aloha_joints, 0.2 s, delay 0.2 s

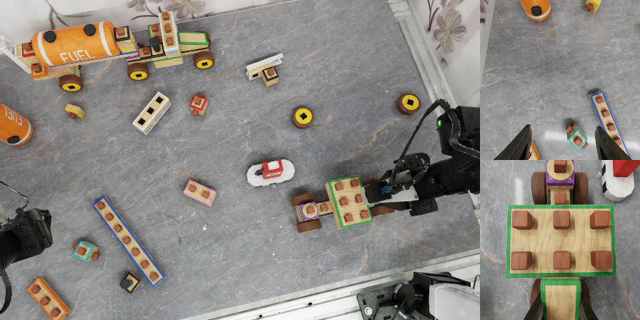R joints -18 82 49 -64 -28 -109, 211 -288 87, 4 48 -88, 100 -1 3, 31. L joints 11 70 54 -44 3 5, 297 359 156, 50 5 -87, 10 -99 0, 65. Camera 162 7 759, 26 -6 -96, -22 -98 0
[0.199, 1.224, 0.936, -0.766, 0.061, 0.094, 0.70, -0.307, 1.433, 0.863, -1.120, -0.492, -1.901, 0.33]

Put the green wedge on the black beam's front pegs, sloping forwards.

[0.199, 1.224, 0.936, -0.766, 0.061, 0.094, 0.70, -0.312, 1.462, 0.872, -1.127, -0.492, -1.907, 0.00]
